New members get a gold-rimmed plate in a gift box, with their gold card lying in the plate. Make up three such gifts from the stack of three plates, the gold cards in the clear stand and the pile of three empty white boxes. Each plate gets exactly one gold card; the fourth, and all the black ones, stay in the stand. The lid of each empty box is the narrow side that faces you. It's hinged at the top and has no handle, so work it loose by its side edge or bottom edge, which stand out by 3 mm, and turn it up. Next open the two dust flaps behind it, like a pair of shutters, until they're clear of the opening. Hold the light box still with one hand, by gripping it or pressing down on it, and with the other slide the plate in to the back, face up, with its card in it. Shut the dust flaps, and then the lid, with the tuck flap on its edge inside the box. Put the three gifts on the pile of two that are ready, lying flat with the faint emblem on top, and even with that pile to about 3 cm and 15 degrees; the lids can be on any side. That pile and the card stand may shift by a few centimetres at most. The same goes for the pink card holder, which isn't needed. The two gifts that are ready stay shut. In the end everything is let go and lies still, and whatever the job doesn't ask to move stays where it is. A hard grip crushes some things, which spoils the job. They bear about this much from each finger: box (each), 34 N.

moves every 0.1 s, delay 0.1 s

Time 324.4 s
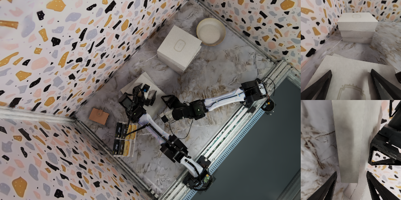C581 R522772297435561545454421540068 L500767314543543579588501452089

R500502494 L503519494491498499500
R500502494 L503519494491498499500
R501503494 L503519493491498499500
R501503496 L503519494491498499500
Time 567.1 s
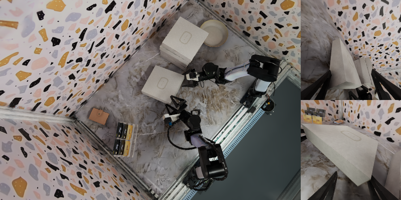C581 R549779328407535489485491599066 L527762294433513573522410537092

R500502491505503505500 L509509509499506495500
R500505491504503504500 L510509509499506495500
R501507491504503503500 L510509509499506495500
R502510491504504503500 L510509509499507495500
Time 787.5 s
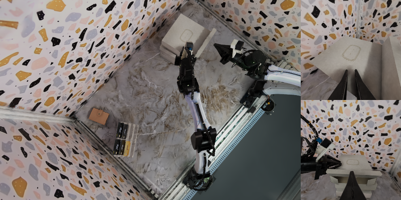C581 R582714358416489554554498584000 L548733361508532594600500491016

R478497519501503506500 L498516499495500500500
R476503519500502503500 L498516499495500500500
R474497520500502504500 L498516499495500500500
R474489521502502506500 L498516499495500500500
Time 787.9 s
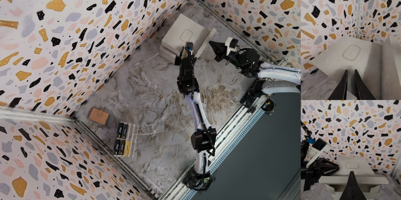C581 R575717362417490555555498583000 L548733361508532594600500491016

R477487519502502506500 L498516499495500500500
R487493513501501505500 L498516499495500500500
R497494505501501504500 L498516499495500500500
R500498503501501504500 L498516499495500500500
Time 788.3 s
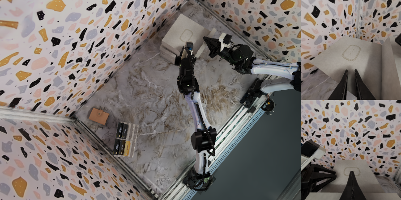C581 R569716367418487555556499583000 L548733361508532594600500491016

R500505502500501503500 L498517499495500500500
R500513502 L498516499495500500500
R500520502 L498516499495500500500
R500526502 L498516499495500500500
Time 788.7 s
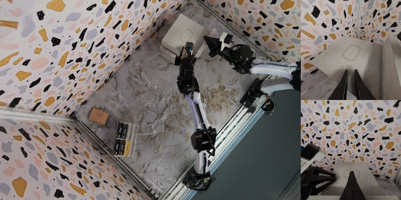C581 R569716367418484555556499583000 L548733361508532594600500491016

R500527502 L498516499495500500500
R501524501 L498516499495500500500
R502523501 L498516499495500500500
R503517501 L498516499495500500500
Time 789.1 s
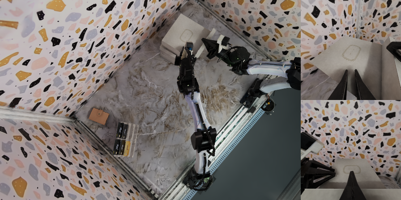C581 R568722367418484555556499583000 L548733361508532594600500491016

R502514501 L498516499495500500500
R502515501 L498516499495500500500
R501514502 L498516499495500500500
R501514502 L498516499495500500500
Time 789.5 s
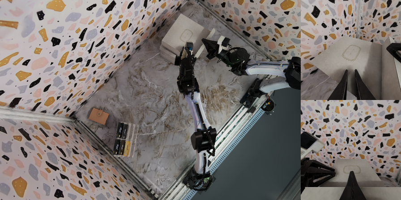C581 R569722367418482555556499583000 L548733361508532594600500491016

R501514502 L498516499495500500500
R502505501 L498516499495500500500
R502496501498500498500 L498516499495500500500
R501485500498500498500 L498516499495500500500
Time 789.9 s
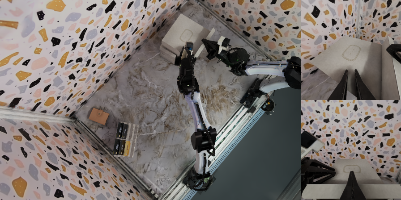C581 R569722367418482555556500583000 L548733361508532594600500491016

R501476500 L498516499495500500500
R501476501 L498516499495500500500
R501479501 L498516499495500500500
R501487501 L498516499495500500500
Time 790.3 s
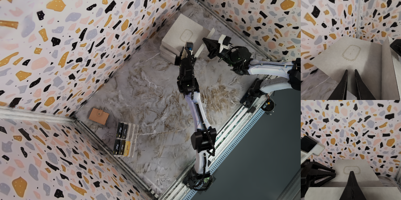C581 R569719367418485555556500583000 L548733361508532594600500491016

R500489501 L498516499495500500500
R501487501 L499516499495500500500
R501485500 L498516499495500500500
R502488500 L498516499495500500500
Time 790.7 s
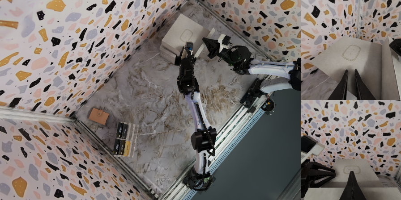C581 R569718367418486555556500583000 L548733361508532594600500491016

R501493500 L498516499495500500500
L498516499495500500500
L499516499495500500500
L498516499495500500500
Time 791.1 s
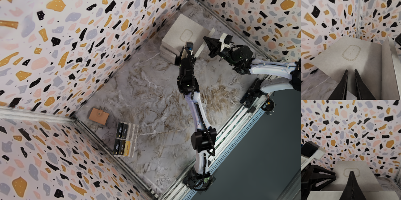C581 R569716367418484555556500583000 L548733361508532594600500491016

L498516499495500500500
L498516499495500500500
R499500501496500493500 L498516499495500500500
R498501501491500486500 L498516499495500500500
R499501501487500481500 L498516499495500500500
R500507500485500477500 L498516499495500500500
R499521501482500473500 L498516499495500500500
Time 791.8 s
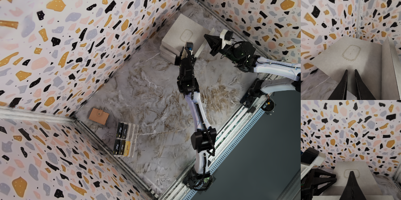C581 R569709367417495556556501583000 L548733361508532594600500491016

R498531501481500470500 L498516499495500500500
R500534500480500469500 L498516499495500500500
R500535500480500468500 L498516499495500500500
R501538499479500467500 L498516499495500500500
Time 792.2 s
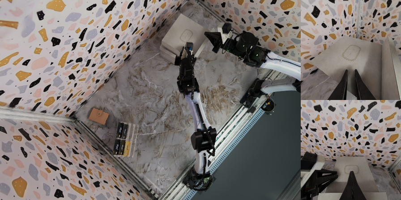C581 R567708368419521555557501583000 L548733361508532594600500491016

R502539499479500467500 L498516499495500500500
R504538497479500468500 L498516499495500500500
R505537496479499468500 L498516499495500500500
R507535495479499469500 L498516499495500500500
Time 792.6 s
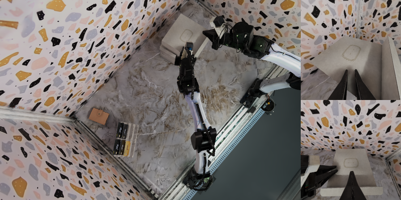C581 R566710370428549550557500582000 L548733361508532594600500491016

R508535494479499469500 L498516499495500500500
R509535493479499469500 L498516499495500500500
R509535491479499468500 L498516499495500500500
R509543492480499470500 L498516499495500500500
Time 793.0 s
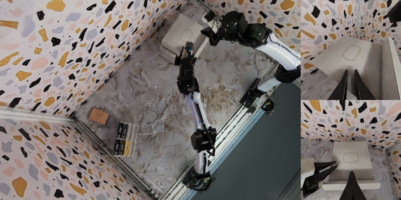C581 R564711371442570541557500582000 L548733361508532594600500491016

R510551492481499471500 L498516499495500500500
R514559490484499476500 L498516499495500500500
R513558490488499482500 L498516499495500500500
R512544490491499488500 L498516499495500500500
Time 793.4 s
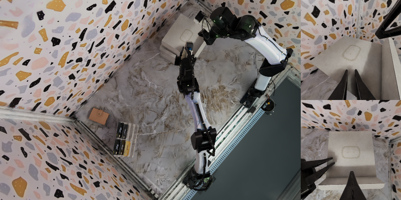C581 R564723371458585531557499582000 L548733361508532594600500491016

R508524493495499494500 L498516499495500500500
R507506493497499497500 L498516499495500500500
R512506491496499496500 L498516499495500500500
R516510489494499493500 L498516499495500500500
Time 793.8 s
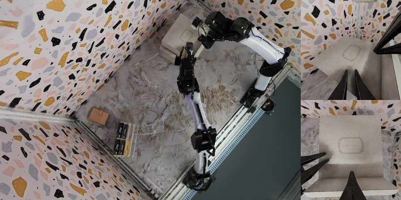C581 R566728370462588528557498582000 L548733361508532594600500491016

R520513486493499491500 L498516499495500500500
R523516485493499489500 L499516499495500500500
R525517484492499488500 L498516499495500500500
R527518483492499488500 L498516499495500500500
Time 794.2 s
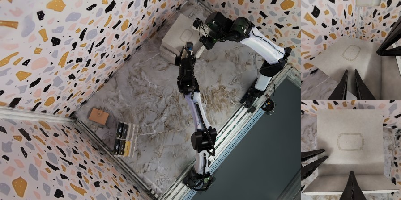C581 R569730368466591526557498582000 L548733361508532594600500491016

R527519482491499487500 L498516499495500500500
R528519482491499487500 L498516499495500500500
R527518483492499487500 L498516499495500500500
R523516485493499489500 L498516499495500500500
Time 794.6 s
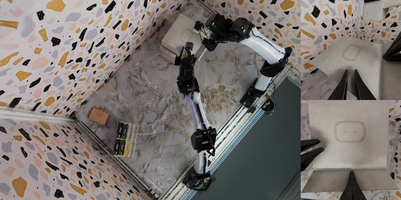C581 R573733366473594522557498582000 L548733361508532594600500491016

R519513487494499491500 L498516499495500500500
R516514489495499493500 L498516499495500500500
R515517489495499493500 L498516499495500500500
R514519490495499494500 L499516499495500500500
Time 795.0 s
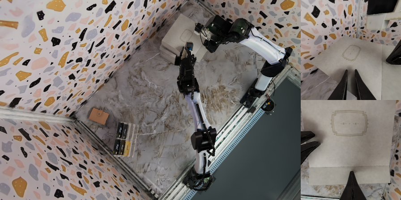C581 R576735364477595519557497582000 L548733361508532594600500491016

R510518492496499495500 L498516499495500500500
R508515493497499496500 L498516499495500500500
R505514495497499497500 L498516499495500500500
R504515496498499498500 L498516499495500500500
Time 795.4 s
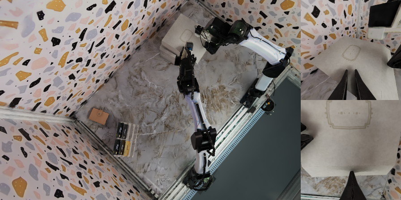C581 R576738364478596519557497582000 L548733361508532594600500491016

R502516496 L498516499495500500500
R502515497498499499500 L498516499495500500500
R502511497 L498516499495500500500
R503508496 L498516499495500500500
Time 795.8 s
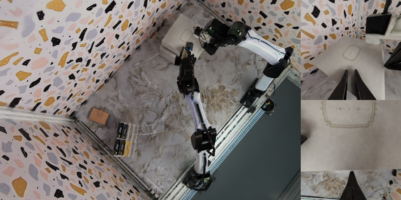C581 R576741364478596519557497582000 L548733361508532594600500491016

R504506496 L498516499495500500500
R504506495 L498516499495500500500
R504506495 L498516499495500500500
R504506495 L499516499495500500500
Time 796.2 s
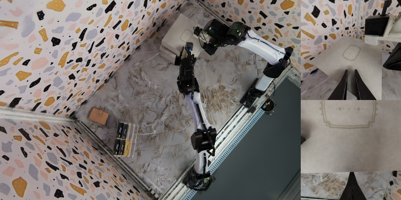C581 R576741364477596519557497582000 L548733361508532594600500491016

R504505496 L498516499495500500500
R504503496 L499516499495500500500
R503501497 L498516499495500500500
R503500498 L498516499495500500500
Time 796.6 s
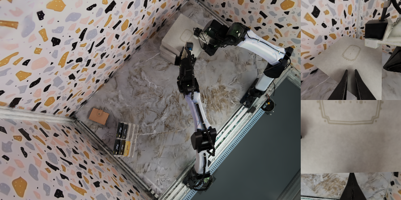C581 R576742363478596517557498582000 L548733361508532594600500491016

R502500499 L498516499495500500500
R502501499 L498516499495500500500
R502501499 L498516499495500500500
R502501499 L498516499495500500500
R502501499 L498516499495500500500
L498516499495500500500
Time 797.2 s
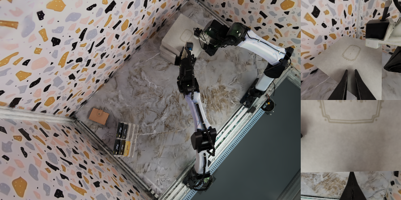C581 R577742363478596517556498583000 L548733361508532594600500491016

L498516499495500500500
L498516499495500500500
L498516499495500500500
L499516499495500500500
R504501496501497507500 L498516499495500500500
R508501491502493513500 L498516499495500500500
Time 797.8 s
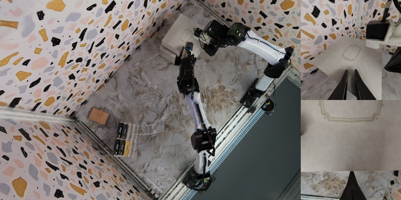C581 R577743362478596516556499583000 L548733361508532594600500491016

R506498490504490520500 L498516499495500500500
R495491494506489526500 L498516499495500500500
R484490499507487529500 L498516499495500500500
R478493501506486529500 L498516499495500500500
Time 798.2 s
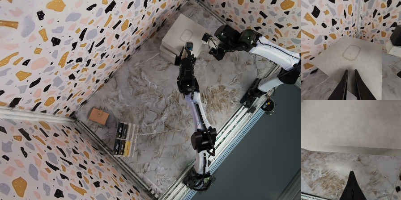C581 R585745357462591515549506587000 L548733361508532594600500491016

R476493502506486529500 L498516499495500500500
R475491501506485530500 L498516499495500500500
R475488501507485531500 L498516499495500500500
R475485501507485531500 L498516499495500500500
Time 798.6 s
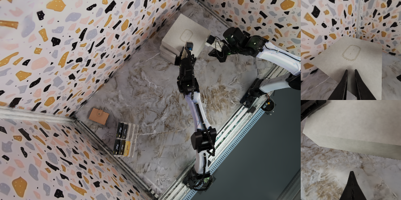C581 R584747356442580512537513592000 L548733361508532594600500491016

R475483501508484531500 L498516499495500500500
R475482500508484532500 L498516499495500500500
R477482499508484532500 L498516499495500500500
R478481498508484532500 L498516499495500500500
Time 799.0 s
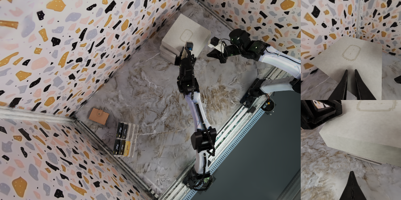C581 R582749355424564506522517596000 L548733361508532594600500491016

R479478498508484532500 L498516499495500500500
R480476498509484533500 L498516499495500500500
R481476497509483533500 L498516499495500500500
R482477497509483533500 L498516499495500500500
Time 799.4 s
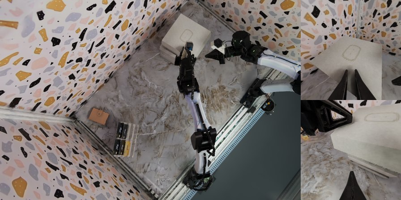C581 R579749355410543498507517598000 L548733361508532594600500491016

R481479499508486526500 L498516499495500500500
R482481501506490519500 L498516499495500500500
R482480502505493515500 L498516499495500500500
R484485503504495511500 L498516499495500500500
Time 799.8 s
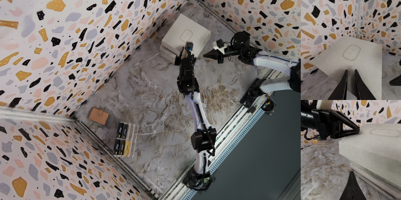C581 R575746355404526491494512599000 L548733361508532594600500491016

R485490503502496509500 L498516499495500500500
R488492502502496507500 L498516499495500500500
R491491501502497506500 L498516499495500500500
R493491501501497505500 L498516499495500500500
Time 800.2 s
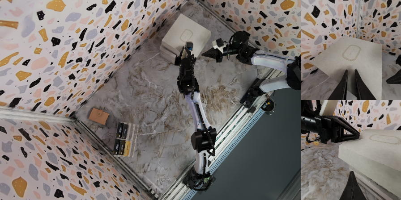C581 R574745356403522490492510599000 L548733361508532594600500491016

R493492501501498504500 L498516499495500500500
R493494501501498503500 L498516499495500500500
R493494501501498503500 L498516499495500500500
R494494502 L498516499495500500500
